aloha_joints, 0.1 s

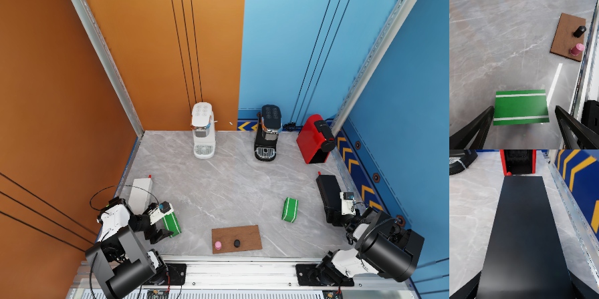R joints -46 82 14 21 -34 -31, 255 -436 13, 79 -1 -62, -2 -100 -1, 81. L joints 37 71 34 -64 41 105, 170 296 69, 28 -62 -74, -90 -44 2, 94. Camera -123 59 877, 64 1 -76, 1 -100 0
[0.648, 1.236, 0.598, -1.110, 0.723, 1.828, 0.99, -0.804, 1.436, 0.237, 0.375, -0.594, -0.538, 0.85]

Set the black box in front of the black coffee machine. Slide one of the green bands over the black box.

[0.660, 1.219, 0.556, -1.039, 0.724, 1.786, 1.00, -0.804, 1.421, 0.241, 0.360, -0.590, -0.533, 0.41]
